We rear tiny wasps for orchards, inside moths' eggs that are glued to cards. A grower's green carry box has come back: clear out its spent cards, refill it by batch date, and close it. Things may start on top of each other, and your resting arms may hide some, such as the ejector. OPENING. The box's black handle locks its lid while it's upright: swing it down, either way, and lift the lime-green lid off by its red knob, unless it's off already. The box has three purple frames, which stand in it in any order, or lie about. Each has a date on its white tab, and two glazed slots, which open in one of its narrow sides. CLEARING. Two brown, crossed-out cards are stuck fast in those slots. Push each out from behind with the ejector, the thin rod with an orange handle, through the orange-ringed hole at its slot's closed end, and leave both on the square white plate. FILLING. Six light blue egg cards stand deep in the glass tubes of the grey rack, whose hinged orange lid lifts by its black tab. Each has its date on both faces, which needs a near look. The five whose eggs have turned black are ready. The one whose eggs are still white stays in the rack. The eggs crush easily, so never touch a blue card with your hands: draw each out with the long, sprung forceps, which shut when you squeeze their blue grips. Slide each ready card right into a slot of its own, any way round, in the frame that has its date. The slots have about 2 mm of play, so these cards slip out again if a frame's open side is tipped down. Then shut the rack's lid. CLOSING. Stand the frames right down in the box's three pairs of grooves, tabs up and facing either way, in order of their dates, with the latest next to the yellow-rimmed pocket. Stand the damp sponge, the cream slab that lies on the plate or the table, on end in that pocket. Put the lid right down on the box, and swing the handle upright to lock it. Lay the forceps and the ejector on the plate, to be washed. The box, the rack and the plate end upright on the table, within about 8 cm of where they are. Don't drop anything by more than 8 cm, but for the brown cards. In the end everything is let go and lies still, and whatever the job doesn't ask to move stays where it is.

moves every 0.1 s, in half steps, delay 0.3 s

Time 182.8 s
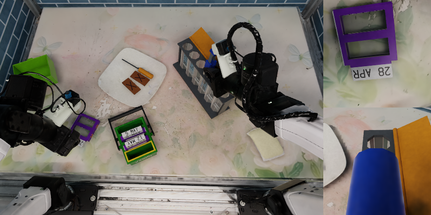C568 R537643340457549576588505547025 L432648289505599515587503450082

L492498526514488491500
L495496526513492493500
L499494527514496494500
L503492525514500497500
L503494525514502497500
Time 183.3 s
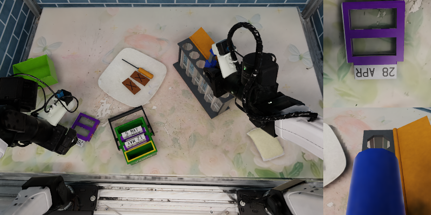C568 R537643340457549576588505547025 L429649289507599515591500458082

L505492524514502497500
L505492524514502497500
L502492521513502498500
L502494516510502498500
L500496508
